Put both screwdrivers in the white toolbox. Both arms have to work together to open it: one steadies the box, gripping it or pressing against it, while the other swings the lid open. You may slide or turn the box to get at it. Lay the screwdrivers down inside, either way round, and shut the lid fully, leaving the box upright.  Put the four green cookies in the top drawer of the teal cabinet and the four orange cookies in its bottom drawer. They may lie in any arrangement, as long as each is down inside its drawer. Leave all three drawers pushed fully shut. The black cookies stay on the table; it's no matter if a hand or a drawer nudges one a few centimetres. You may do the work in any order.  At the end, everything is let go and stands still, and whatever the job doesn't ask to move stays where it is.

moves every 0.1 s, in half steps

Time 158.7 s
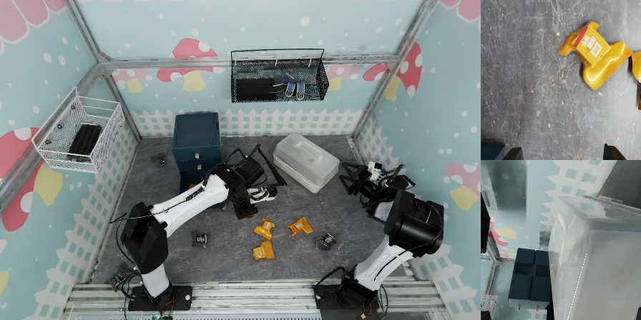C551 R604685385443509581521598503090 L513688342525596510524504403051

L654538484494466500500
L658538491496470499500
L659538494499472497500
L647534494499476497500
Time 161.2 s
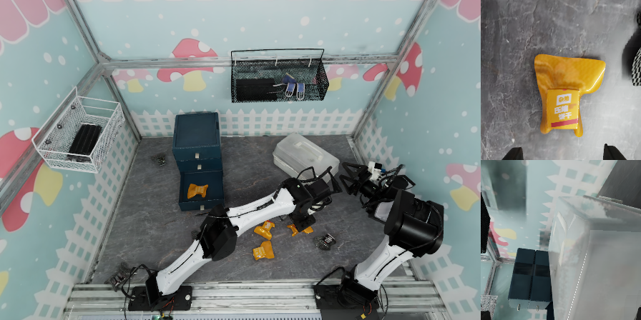C551 R604685385443509581521598503090 L557701338524597510541500409051

L514554509500500500513
L517576512500500500507
L516590509
L512584508
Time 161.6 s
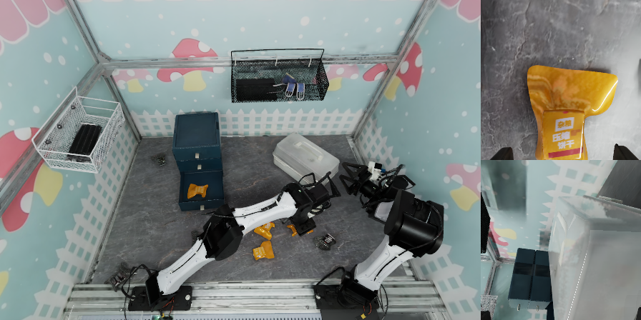C551 R604685385443509581521598503090 L559711339522597510541500409064

L512570508
L510542507
L508522507
L505510504
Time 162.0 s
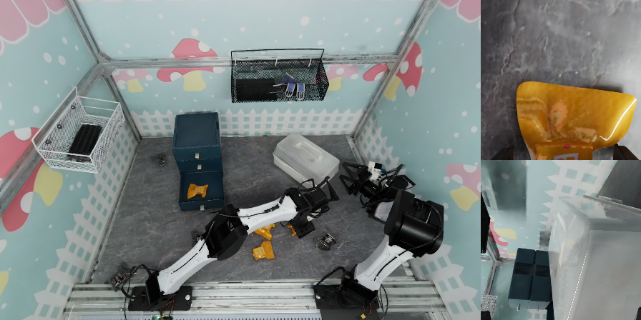C551 R604685385443509581521598503090 L560717339523597510541500409064

L499510502
L497510501
L496512501
L496508501
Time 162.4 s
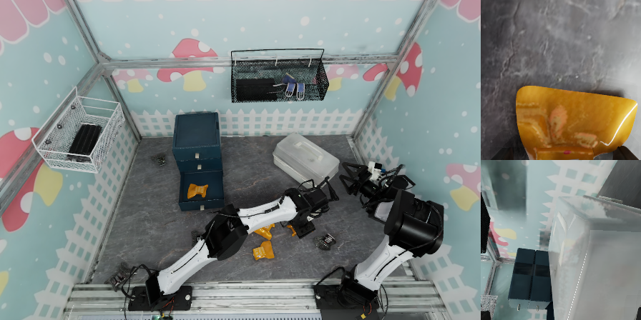C551 R604685385443509581521598503090 L560718339524597510541500409064

L496506501
hold
hold
L502496501
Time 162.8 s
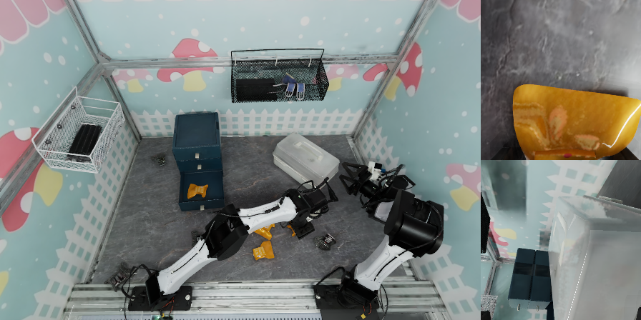C551 R604685385443509581521598503090 L560719339523597510541500409064

L500496500
L501496498
L500496500
hold
L500496500
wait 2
L500496500500500500460
L500496500500500500460
L500496500500500500460
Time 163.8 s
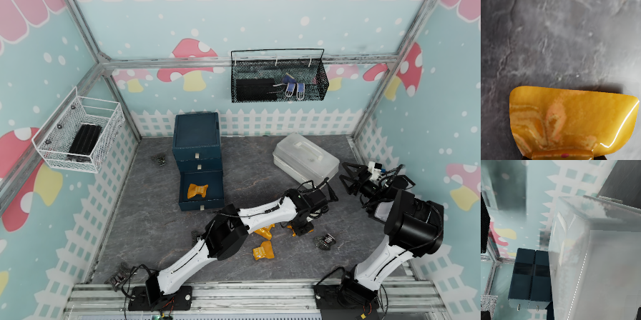C551 R604685385443509581521598503090 L560719339524597510541500409031

L500498500500500500470
L500498500500500500471
L500498500500500500471
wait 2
L492466498
L484432497
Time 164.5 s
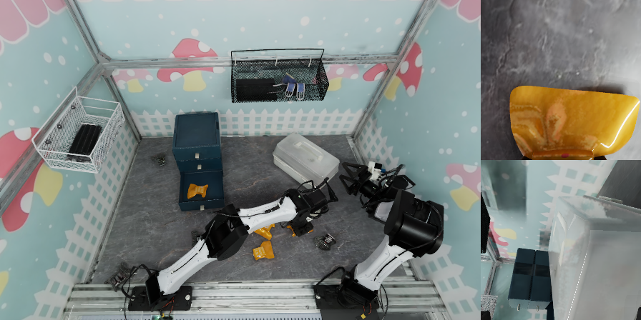C551 R604685385443509581521598503090 L559719339522597510541500409031

L455412503499500502490
L432396510502502501490
L389394526504504501490
L354408538505504504490
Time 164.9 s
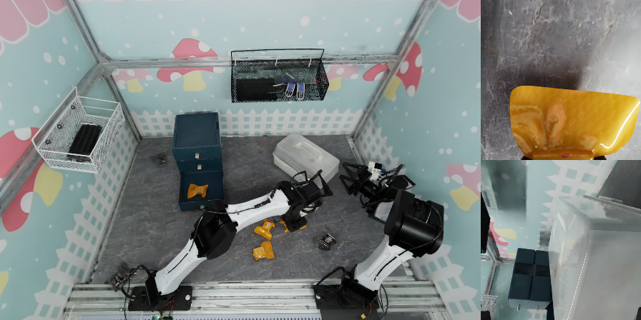C551 R604685385443509581521598503090 L548707340519598509541501409031

L332428541506506508490
L331438543508510509490
L334440540508512509490
L335440538508514509490
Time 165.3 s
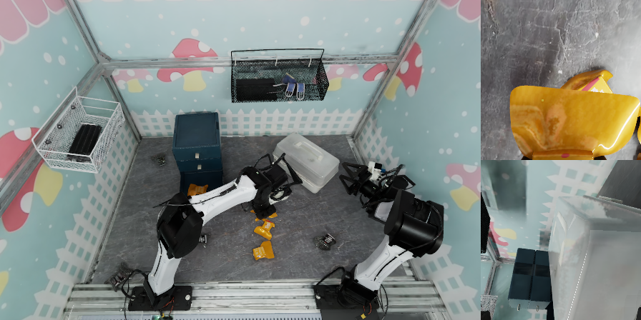C551 R604685385443509581521598503090 L520698347515598510541504409031

L330442539507516511490
L327444538507516513490
L328452547506518514490
L328460553507520519490
